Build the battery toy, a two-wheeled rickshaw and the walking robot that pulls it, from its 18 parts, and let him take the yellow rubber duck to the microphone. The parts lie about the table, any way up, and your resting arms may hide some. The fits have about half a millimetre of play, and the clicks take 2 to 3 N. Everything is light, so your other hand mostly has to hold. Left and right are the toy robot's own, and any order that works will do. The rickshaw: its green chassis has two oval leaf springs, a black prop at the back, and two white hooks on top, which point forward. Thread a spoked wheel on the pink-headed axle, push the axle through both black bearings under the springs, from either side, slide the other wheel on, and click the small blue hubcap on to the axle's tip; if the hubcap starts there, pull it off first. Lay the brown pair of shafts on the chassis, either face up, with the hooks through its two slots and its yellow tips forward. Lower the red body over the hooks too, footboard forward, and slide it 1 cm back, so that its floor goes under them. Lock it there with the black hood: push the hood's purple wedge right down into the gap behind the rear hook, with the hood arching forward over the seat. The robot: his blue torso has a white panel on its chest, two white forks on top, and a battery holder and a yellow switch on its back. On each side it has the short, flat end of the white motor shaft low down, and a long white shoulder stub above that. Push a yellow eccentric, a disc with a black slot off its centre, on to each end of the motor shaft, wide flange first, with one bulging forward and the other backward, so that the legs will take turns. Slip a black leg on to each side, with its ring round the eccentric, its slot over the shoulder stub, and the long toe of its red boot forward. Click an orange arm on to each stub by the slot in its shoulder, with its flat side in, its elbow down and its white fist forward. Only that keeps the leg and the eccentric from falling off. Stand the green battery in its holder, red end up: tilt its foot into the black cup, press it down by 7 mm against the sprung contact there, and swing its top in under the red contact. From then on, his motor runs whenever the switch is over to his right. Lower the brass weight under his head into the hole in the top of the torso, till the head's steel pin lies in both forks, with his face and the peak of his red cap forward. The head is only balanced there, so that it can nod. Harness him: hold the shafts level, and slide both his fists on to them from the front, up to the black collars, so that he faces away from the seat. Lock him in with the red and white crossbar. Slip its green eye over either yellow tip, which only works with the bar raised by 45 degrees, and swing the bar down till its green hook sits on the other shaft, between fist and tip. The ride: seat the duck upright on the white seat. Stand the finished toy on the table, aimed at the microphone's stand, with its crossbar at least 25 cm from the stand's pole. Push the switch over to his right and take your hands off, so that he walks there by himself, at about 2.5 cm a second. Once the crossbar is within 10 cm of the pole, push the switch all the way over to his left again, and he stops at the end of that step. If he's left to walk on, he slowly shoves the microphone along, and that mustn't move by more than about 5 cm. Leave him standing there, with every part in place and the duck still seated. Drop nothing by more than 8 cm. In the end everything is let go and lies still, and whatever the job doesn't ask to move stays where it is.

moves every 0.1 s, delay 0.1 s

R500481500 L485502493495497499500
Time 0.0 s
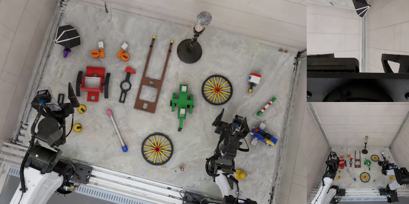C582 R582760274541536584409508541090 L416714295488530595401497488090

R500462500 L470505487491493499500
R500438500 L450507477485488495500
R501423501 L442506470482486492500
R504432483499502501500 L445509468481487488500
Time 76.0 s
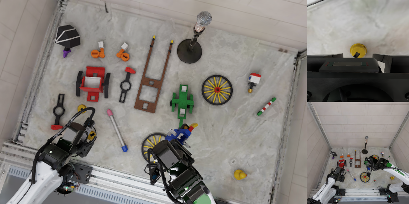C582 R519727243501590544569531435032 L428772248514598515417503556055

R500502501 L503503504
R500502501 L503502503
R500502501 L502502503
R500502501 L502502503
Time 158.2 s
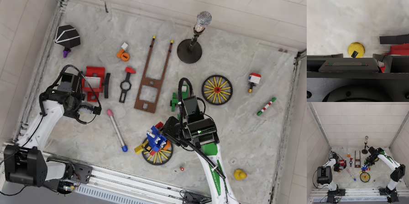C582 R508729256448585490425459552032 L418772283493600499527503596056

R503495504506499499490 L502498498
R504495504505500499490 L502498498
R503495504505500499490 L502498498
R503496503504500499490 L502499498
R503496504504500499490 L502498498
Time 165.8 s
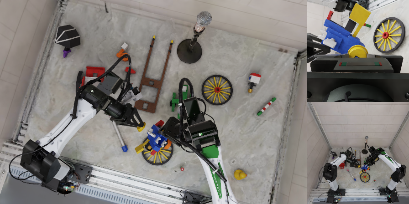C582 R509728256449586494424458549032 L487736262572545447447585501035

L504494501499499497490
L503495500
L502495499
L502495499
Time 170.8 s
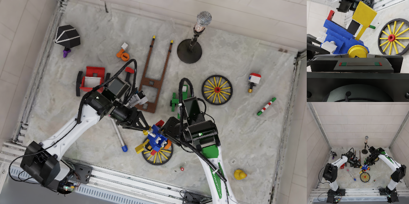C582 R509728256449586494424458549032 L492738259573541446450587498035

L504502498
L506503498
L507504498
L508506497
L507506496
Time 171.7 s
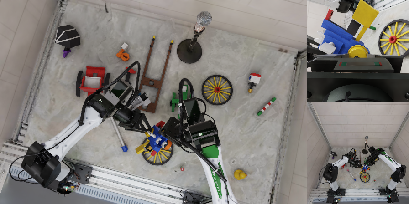C582 R509728256449586493424459549032 L494739257573541446450586498035

L502502500
L502502499
L501502499
L501502499
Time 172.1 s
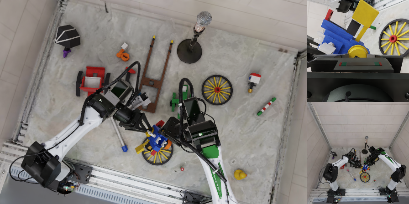C582 R509728256449586494424458549032 L494739257573541446450587498035

L501502499
L501502499
L501502499
L501502499
L501502499
L501502499
L501502499
hold
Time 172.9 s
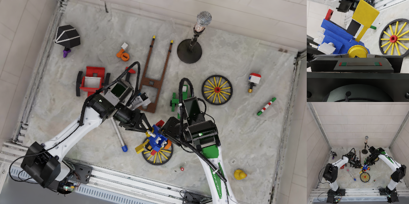C582 R509728256449586494424458549032 L494739257574541446450587498035

hold
hold
hold
hold
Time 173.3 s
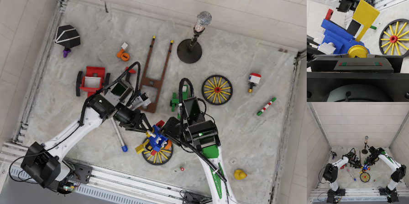C582 R509728256449586494424458549032 L495739257574541446450587498035

hold
L499500500500500500514
L499499501500500500506
L497498502500500500512
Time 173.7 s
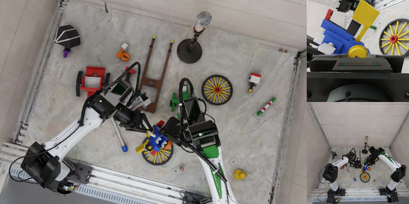C582 R509728257449586494424458549032 L495739257573541446450587498040

R501501498 L495497505500500500505
R501501497 L488493510500499500506
R501501497 L483489512
R501502497 L475492527505499504500
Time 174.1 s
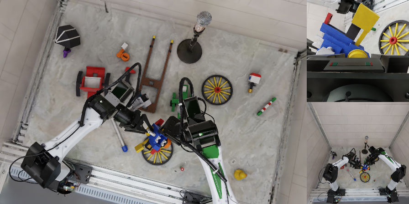C582 R509727257448585495424457549032 L494739256573541445450586498049

R501502497 L470497537509500508500
R501502497 L470515549517500517500
R501502497 L470536554521499526500
R502502497 L469549556524498532493
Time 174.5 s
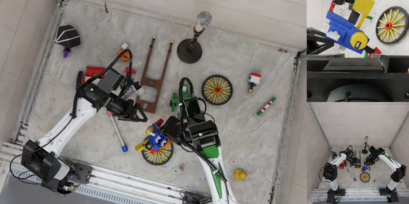C582 R509727257448585495424457548032 L488735268572551454446584509049

R502502497 L468552560526497534493
R501502497 L467551565529494535493
R501502496 L466550569530493535500
R501501496 L465549573531491534495
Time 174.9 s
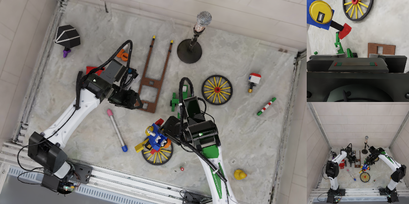C582 R509727257448585495424456548032 L483747283555579473425561526041

R502502497 L467548577532490533500
R502502497 L469544575532488531500
R501502497 L470540573531487530500
R501502496 L475537563526488525500
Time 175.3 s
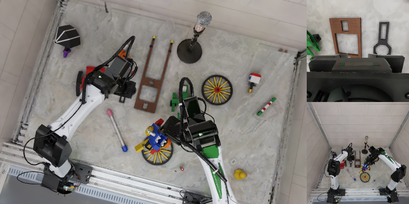C582 R509727257448585495424456548032 L476759301530595502410528532037

R501502496 L479537553521490520500
R502502497 L483535540514492514500
R502502497 L486533529508494510500
R502502497 L488524520504495507500
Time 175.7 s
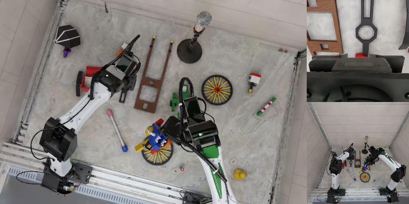C582 R509727257448585495424456548032 L473767313515597521405508530037

R501501496 L489518514502496506500
R501502496 L488514510501497505500
R501501496 L489513508501497505500
R501501497 L488513508501497505500
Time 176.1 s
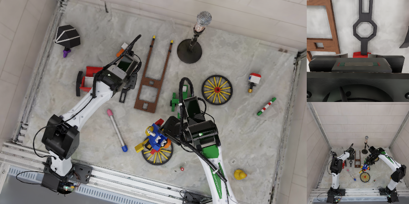C582 R509727257448585495424457548032 L473769315514596524405507529037

R501501497 L488513506500497505500
R501502497 L487513506500497505500
R502501497 L488513506500497505500
R502501497 L488513506500497505500
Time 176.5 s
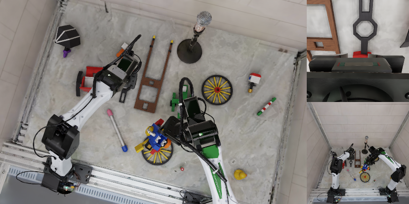C582 R509727257448585495424457549032 L473770316514596524405507529037

R501501497 L488512506500497505500
R501501497 L488512506500497505500
R501501497 L488512505499497506500
R501501497 L490512504499498505500
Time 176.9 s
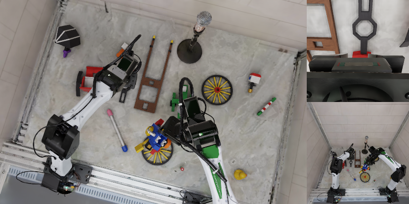C582 R509727257448585495424457549032 L473770316514596525404506529037

R501501497 L491512503499498504500
R502501497 L491510503499498504500
R502501498 L492509503499498504500
R501501498 L492509503499498504500
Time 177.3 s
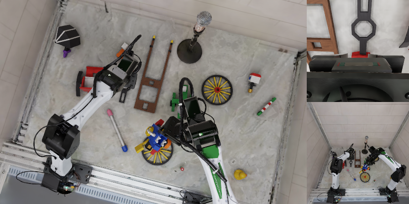C582 R509727257448585495424457549032 L473770316513596525404505529037

L492509503499498504500
L492509503499498504500
L492509503499498504500
L493508503499498503500
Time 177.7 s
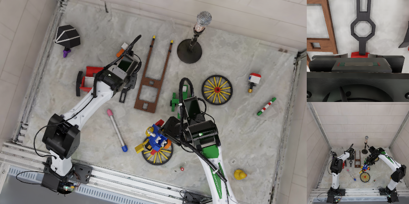C582 R509727257448585494424457549032 L473771316512596525404505529037

L495504503
L497500503
L497498503
L498498503
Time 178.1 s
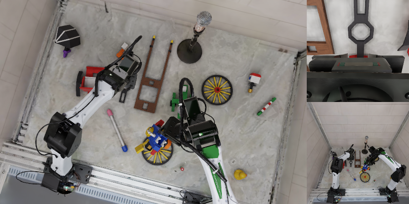C582 R509727257448585494424457549032 L472773316509597524404502528037

L498504505
L498509507
L498513508
L498511508
L499508508
L500506507
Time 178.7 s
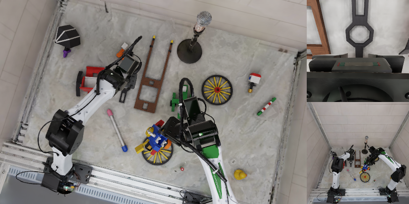C582 R509727257448585494424458549032 L471777317508597523404502527037

L500506507
L500508507
L499509507
L499509506
